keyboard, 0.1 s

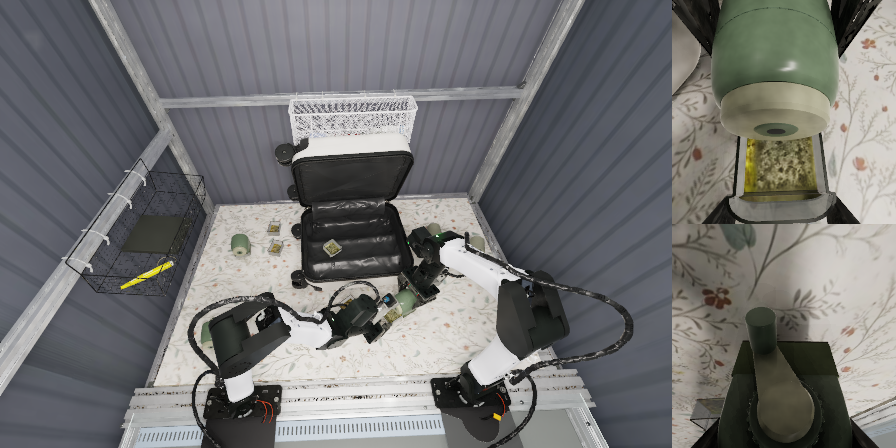R 208 792 371, -27 95 -16, 50 0 -87, 62. L 133 832 326, 69 62 37, 48 -2 -88, 54. Camera 873, -1 76 65, 100 2 0

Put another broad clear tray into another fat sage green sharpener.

R> d1 f1 x11 L> d2 w1 x10
